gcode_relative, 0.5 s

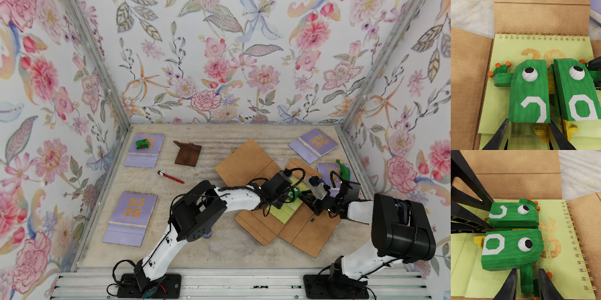R 321 -259 37, 58 62 -52, 72 -69 -1, 21. L 333 -160 36, 50 -46 -73, -67 -74 1, 35. Camera -136 65 878, 64 -1 -77, 0 -100 1

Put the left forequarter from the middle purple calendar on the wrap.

T1 G91 G1 X0.0 Y0.0 Z0.0 A0.0 B0.0 C0.0 S20.9
T2 G91 G1 X0.3 Y0.1 Z0.3 A0.0 B0.0 C0.0 S0.0
